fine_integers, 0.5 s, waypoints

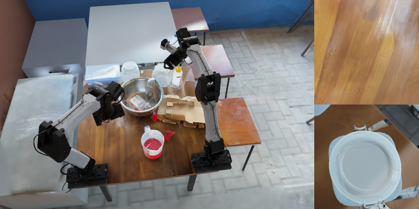R 526 -172 199, 38 37 -85, 72 -69 2, 94. L 202 172 170, 15 2 -99, 31 -95 3, 91. Camera -376 18 1111, 56 -7 -83, -12 -99 0
52621,-17166,19947,-26116,-11252,-7616,9379,20231,17205,16958,30876,4893,2323,9110

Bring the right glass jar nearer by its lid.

54580,-14989,14493,-26511,-10647,-7110,9460,18402,20544,16895,30518,8643,1394,9456
